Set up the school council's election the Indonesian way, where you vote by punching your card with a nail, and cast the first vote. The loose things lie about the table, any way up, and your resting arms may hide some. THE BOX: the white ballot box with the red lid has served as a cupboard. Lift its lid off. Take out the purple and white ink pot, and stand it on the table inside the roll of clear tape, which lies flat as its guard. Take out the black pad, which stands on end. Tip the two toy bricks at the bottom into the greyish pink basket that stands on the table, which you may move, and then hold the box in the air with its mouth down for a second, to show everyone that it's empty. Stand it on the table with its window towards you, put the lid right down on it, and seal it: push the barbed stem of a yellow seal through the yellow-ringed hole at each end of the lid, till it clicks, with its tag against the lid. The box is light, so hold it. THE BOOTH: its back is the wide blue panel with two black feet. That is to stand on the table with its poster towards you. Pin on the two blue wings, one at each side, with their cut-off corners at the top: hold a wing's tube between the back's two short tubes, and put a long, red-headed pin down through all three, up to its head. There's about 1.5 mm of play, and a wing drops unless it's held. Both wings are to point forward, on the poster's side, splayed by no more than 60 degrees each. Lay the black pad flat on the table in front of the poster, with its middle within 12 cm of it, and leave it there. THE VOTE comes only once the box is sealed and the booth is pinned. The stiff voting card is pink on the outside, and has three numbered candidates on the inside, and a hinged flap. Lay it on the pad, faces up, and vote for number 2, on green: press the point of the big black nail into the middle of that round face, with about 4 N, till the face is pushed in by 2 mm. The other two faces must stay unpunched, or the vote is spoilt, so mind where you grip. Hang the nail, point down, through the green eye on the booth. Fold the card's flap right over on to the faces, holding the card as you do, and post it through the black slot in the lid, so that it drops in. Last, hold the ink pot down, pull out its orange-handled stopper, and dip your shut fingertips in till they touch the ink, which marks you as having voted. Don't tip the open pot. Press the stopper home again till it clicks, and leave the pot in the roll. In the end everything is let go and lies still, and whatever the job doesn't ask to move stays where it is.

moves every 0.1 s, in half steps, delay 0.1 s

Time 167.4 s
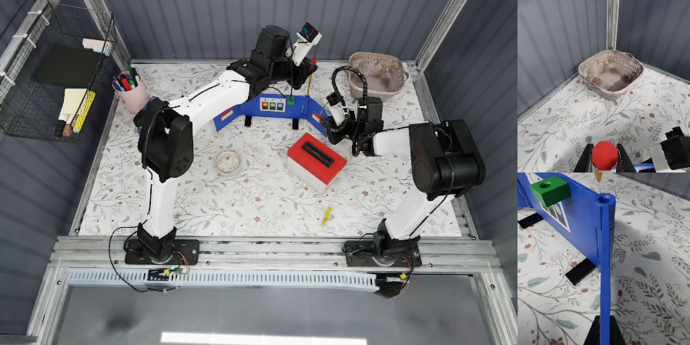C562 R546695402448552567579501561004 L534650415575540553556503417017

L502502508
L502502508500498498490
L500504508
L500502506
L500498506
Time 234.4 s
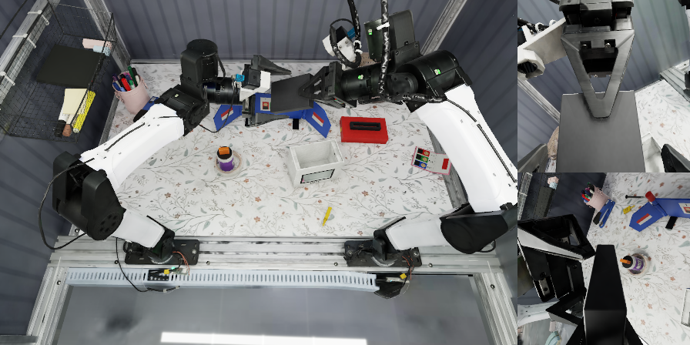C562 R520621364424556533564571528021 L512624365600508498494550413090

L515506513496492500500
L513504511496492500500
L509504512496492500500
L507502512496492500500
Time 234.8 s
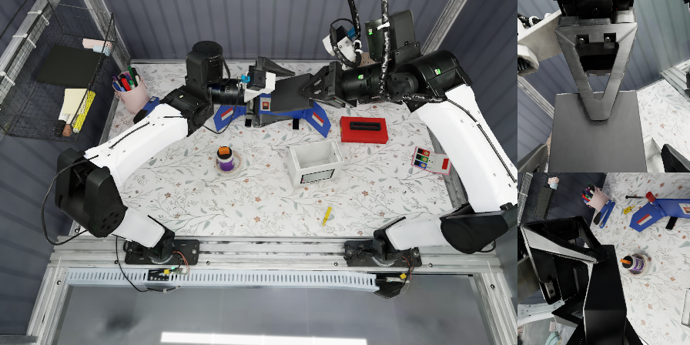C562 R520621364424556533564571528021 L514625366600509499494549413090

L505502512496492500500
L503502512496494500500
L503502512496494500500
L501502512496494500500
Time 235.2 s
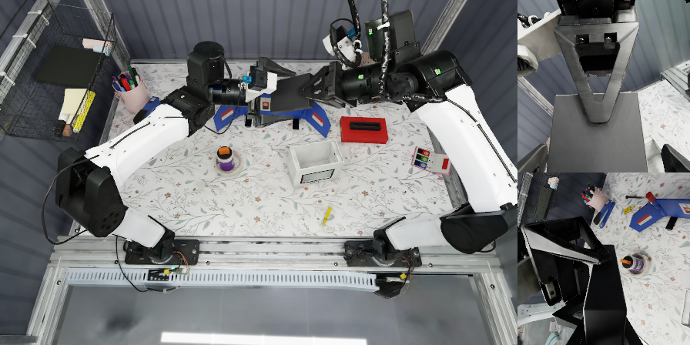C562 R520621364424556533564571528021 L514625366600509499495549413090

L501500510498494500500
L501500510498494500500
L501500510498494500500
L501500510498494500500
L501500510498494500500
L501500510
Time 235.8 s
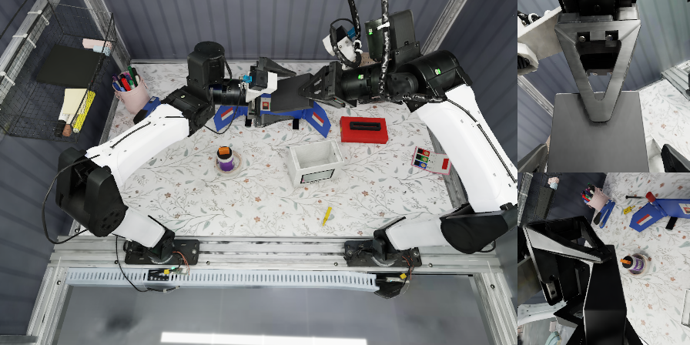C562 R520621364424556533564571528021 L514626366600509500495549413090

L500498508
L500500504
hold
hold
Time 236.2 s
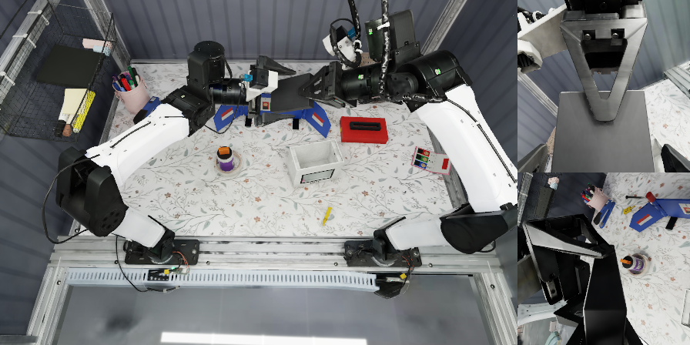C562 R520621364424556533564571528021 L514625367600509501497548413090

hold
L500500502498500500460
L500502502498500500460
R500500500500500500525 L500502502498500500460
R500500500500500500525 L500502500498500500460
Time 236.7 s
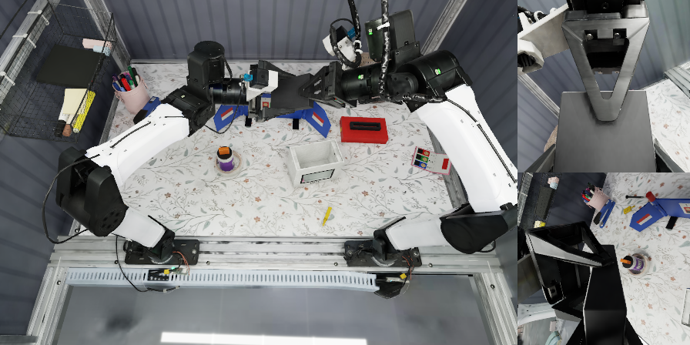C562 R520621364424556533564571528023 L514625367600509501497548413070

R500500500500500500521 L500502500498500500460
L500500500500500500460
hold
R502504498
R512496493
R523488489
R545472478
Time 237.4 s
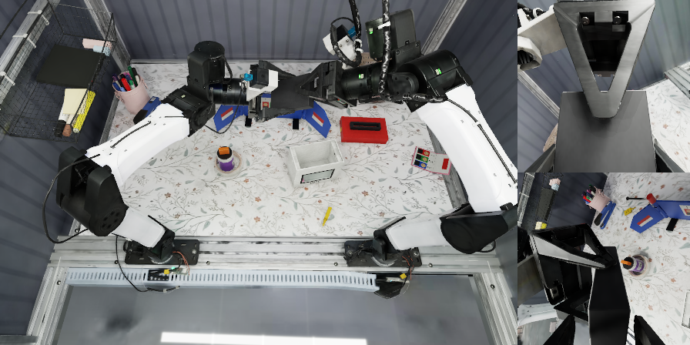C562 R520620364424555534564571529045 L515626367600509501497548412070

R560464465
R558470457496494498500
R546480452494490496500
R524500455492488496500 L503514510492496502490
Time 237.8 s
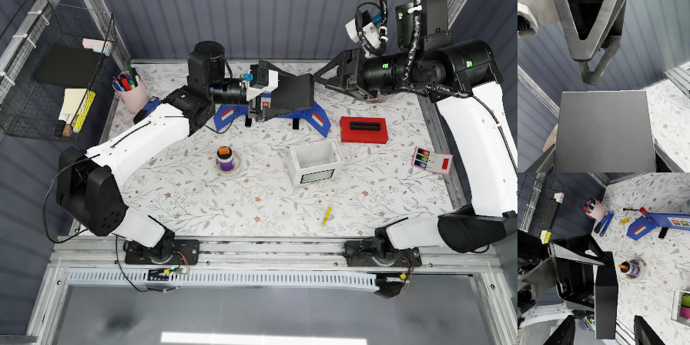C562 R529612364425553538565571528045 L515626367600509501497548412070

R510508463490490497500 L505528520486490505490
R503516472490492499500 L510566544469478514490
R503512478492494498500 L513600561455468520490
R501510482494494500500 L510634572441460525490
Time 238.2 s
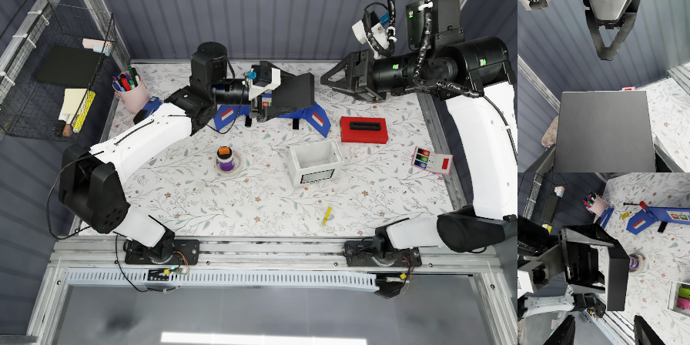C562 R531612361424555536565571529045 L516629371599512506501542409070

R501510484494496500500 L504660574431454530490
R501508484496496500500 L493674566430448532490
R501508484496496498500 L487674561432446534490
R501508484496496498500 L475676551434442533490
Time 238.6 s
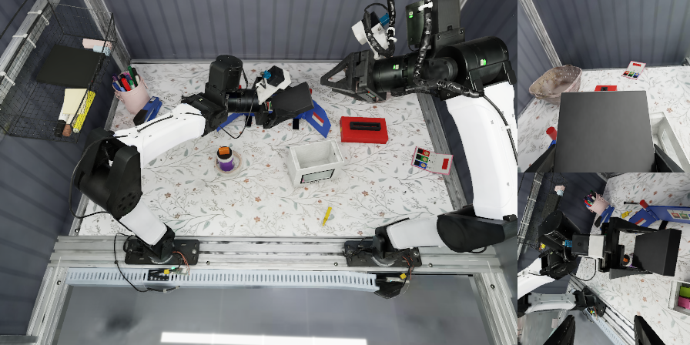C562 R531612360424555535564571529045 L517650382593529522518515403070

R501508484496496498500 L466676548438440533490
R501508486496496498500 L456674544442434535490
R501508486496496498500 L450668543446428535490
R501508486 L448646545454418532490
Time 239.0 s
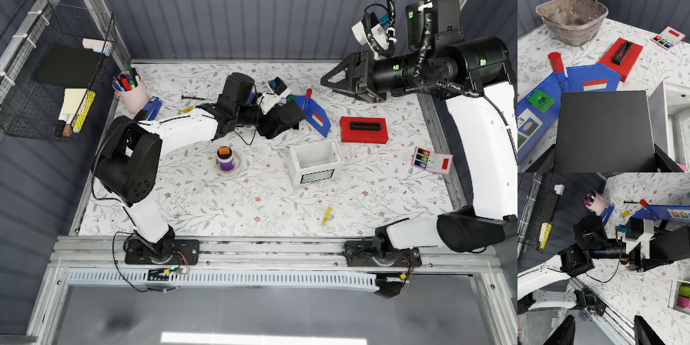C562 R531612360424555535565571529045 L514675389578552535545492411070

R501506488 L444628549462410532490
R501506488 L448608547473402529490
R501506488 L452590549481396529490
R501506488 L464560544495396524490
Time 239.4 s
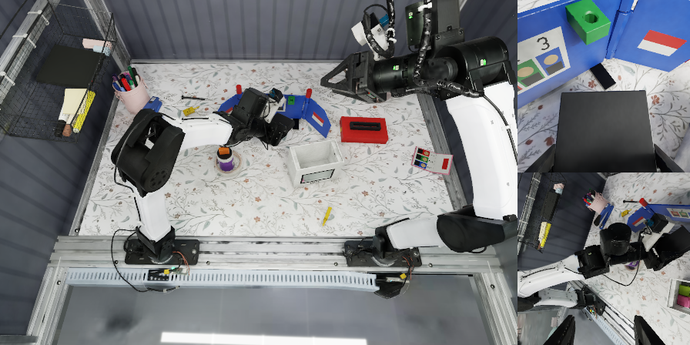C562 R531612360424555535565571529045 L510694395550571550578488438070

R501506488 L470542538505396520490
R501504488 L467526526511414515490
R501504490 L463518516511430513490
R500504492 L456512510509452512490
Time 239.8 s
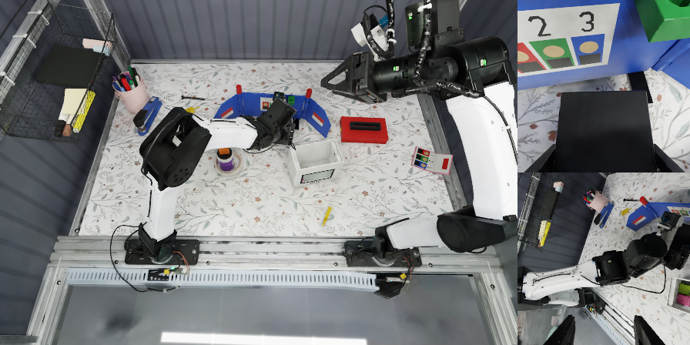C562 R531613359424556534565571529045 L512700398520573566597496475070

R500502494 L458508510505468510490
R500502496 L466508504503482510490
R500502496 L474510501500490508490
R500502496 L480510501500492508490
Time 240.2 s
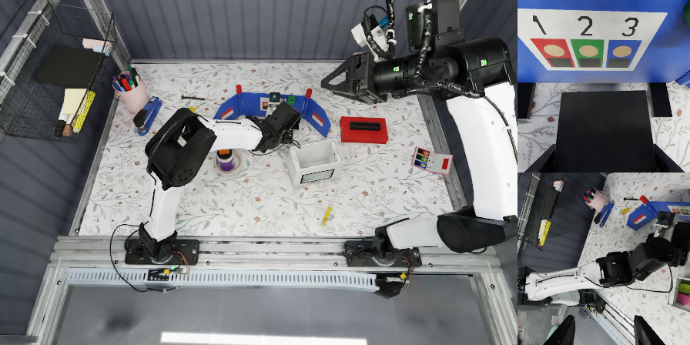C562 R531613359424556533565571529045 L509700400510571570599498489070

R500502496 L482510499498494508490
R500502496 L482510499498494508490
R500502496 L482512499498494508490
R500502496 L482512499498496508490
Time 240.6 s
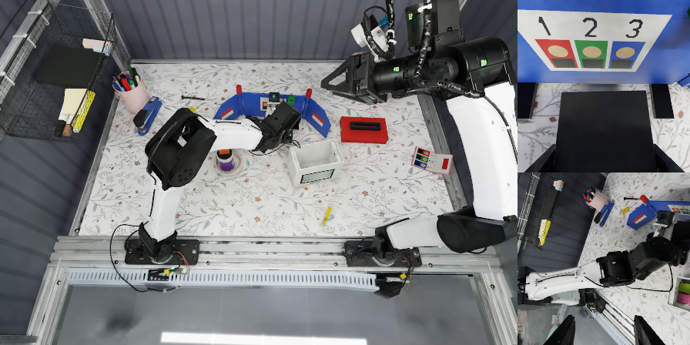C562 R531613359424556533564571529045 L509700400509570570599498490070

L484510499498496508490
L484510499498496508490
R500504500 L484512499498496508490
R500506500 L484510499498496508490
R500506500 L484510499498496508490
R500506502 L484512499498496508490
R500506502 L484510499498496508490
R500506502 L484510499498496508490
R500506502 L484512499498496508490
R500506502 L484510499498496508490
R500506502 L484512499498496508490
R500506502 L484510499498496508490
R500506502 L484510499498496508490
R500504502 L484510499498496508490
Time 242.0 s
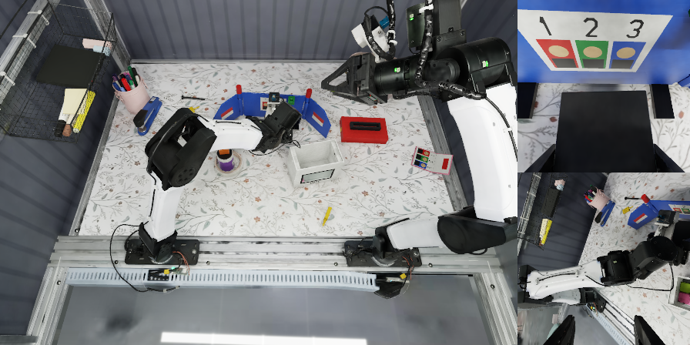C562 R531612358424556533564571529045 L509700400509570570599498490070

L484512499498496508490
L484510499498496508490
L486510499498496508490
L486510499498496508490
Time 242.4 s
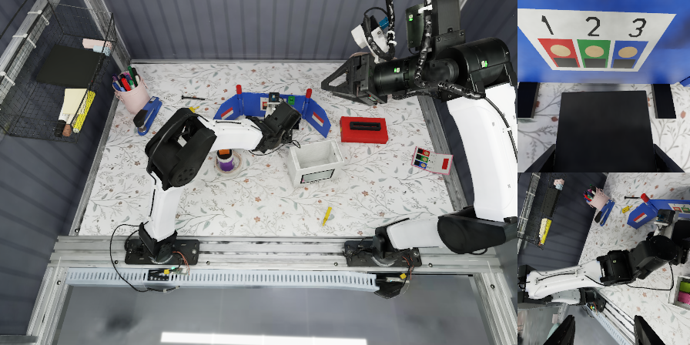C562 R531613358424556533564571529045 L509700400508571570600498490070

L488510499498496506490
L488508499498498506490
L488508499498498506490
R506502504488508505500 L488520499500500506490
R514504507476516509500 L488532497500502508490
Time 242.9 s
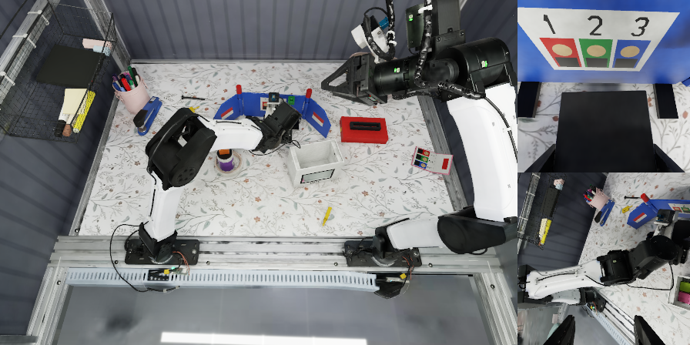C562 R531613358424556533564571529045 L508700400507571570600499491070

R529506515449534519500 L488546497502502508490
R539506520425548528500 L486558495500502508490
R543514524412556535500 L488552495500502508490
R543522520406558537500 L490538497502502506490
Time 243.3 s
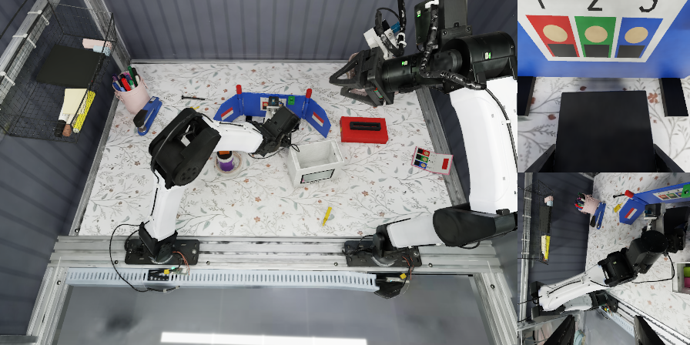C562 R537614363425557533561579500045 L508705400507571570600500490070

R537552524404550533540 L492520500502502506490
R534574532405544527540 L492514498502500506490
R528606541411534521526 L490512499502500506490
R524632541415526514506 L490514497500500506490
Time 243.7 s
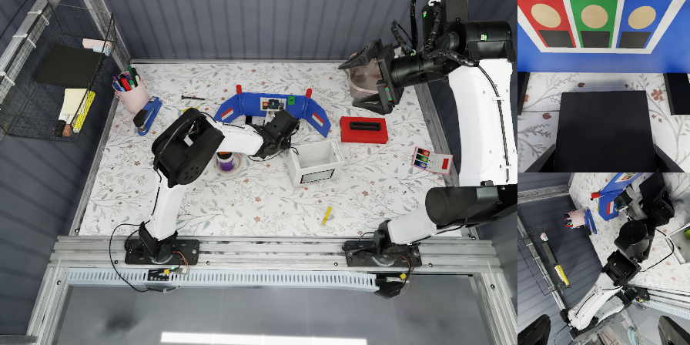C562 R545623370425561527543575451086 L508707400508570571599499490070

R526650529418520510500 L490512497500500506522
R527654521420518510500 L488514497500500508522
R528656503422516510500 L488508491500500508519
R528656493423516512500 L487502485500500506500
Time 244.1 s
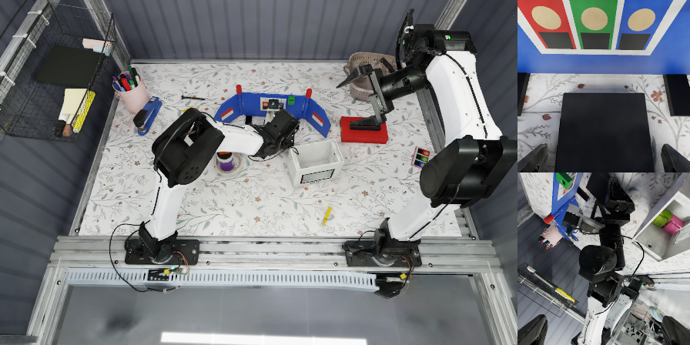C562 R550648376424565508533549419090 L508707400508570571600499490090

R527650475423516514500 L486486469500502506500
R524642463425516516500 L484470455498502506500
R516606461439514513500 L483454451
R508574466453510512500 L484440455
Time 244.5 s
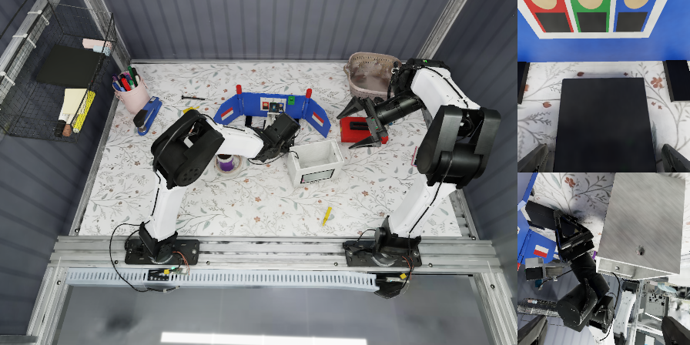C562 R556674372420560489523514404090 L508707396507571570599501488090

R501532478472506507500 L480452463
R497512484482504507500 L474472469500496506500
R495502488488502505500 L473490475498496508500
R495500488488502505500 L475496479496496508500
